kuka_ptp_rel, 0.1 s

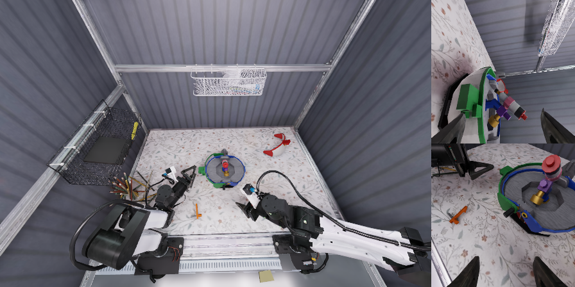R joints 66 47 28 -15 16 10, 156 -61 149, 57 62 -54, 74 -68 0, 59. L joints -17 80 4 75 17 -81, 299 164 141, 84 -55 -3, -6 -14 99, 80. Camera -59 56 792, 64 -1 -77, -2 -100 -1

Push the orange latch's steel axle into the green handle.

R: GRIP(59.8)
L: PTP_REL {A1 -0.34, A2 -4.59, A3 1.90, A4 -8.83, A5 -0.11, A6 1.58}
L: GRIP(79.8)
